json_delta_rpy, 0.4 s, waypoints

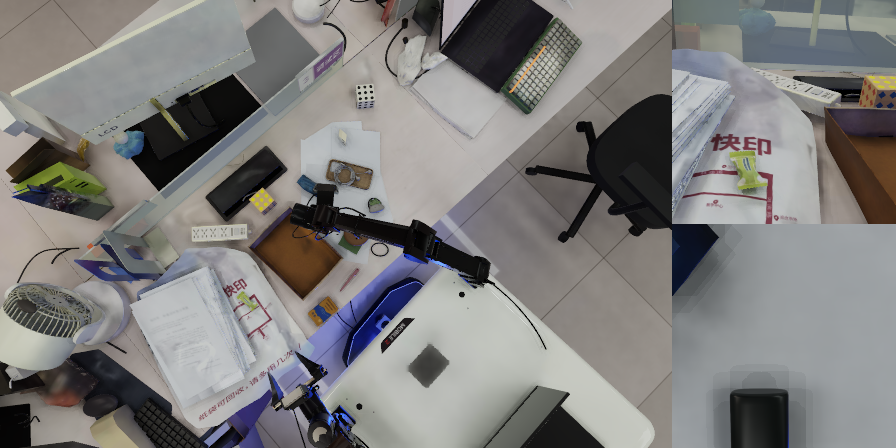R 467 -122 22, 20 -23 -95, -78 -62 -1, 17. L 241 264 171, 98 -18 -5, -18 -98 6, 88. Camera 307 0 1279, 9 -10 -99, -73 -69 0

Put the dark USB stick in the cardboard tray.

{"right": {"position": {"x": -5.5, "y": 17.7, "z": 54.7}, "rotation": {"roll": 1.1, "pitch": -1.0, "yaw": 12.8}, "grip": 0.11}, "left": {"position": {"x": 0.0, "y": 0.1, "z": 0.1}}}
